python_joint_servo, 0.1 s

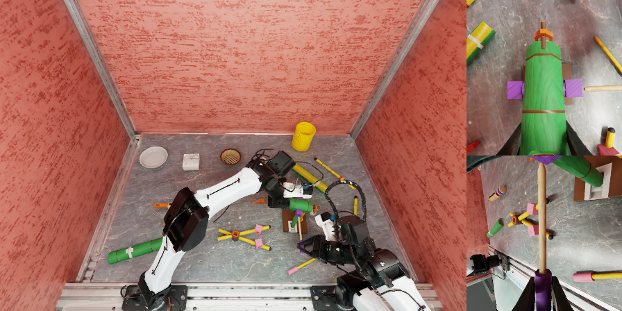R joints 19 26 25 -51 -32 41, 127 -169 121, 33 66 -67, -6 -70 -71, 14. L joints -52 123 111 -51 19 41, 278 -138 137, 0 -53 -85, -99 11 -7, 38. Camera -116 61 883, 63 -1 -77, 0 -100 1
right.servo_j([0.338, 0.453, 0.443, -0.893, -0.550, 0.722])
right.gripper.move(0.014)
left.servo_j([-0.906, 2.152, 1.930, -0.886, 0.338, 0.712])
left.gripper.move(0.038)

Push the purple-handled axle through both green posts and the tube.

right.gripper.move(0.000)
left.servo_j([-0.908, 2.115, 1.912, -0.868, 0.332, 0.713])
left.gripper.move(0.000)
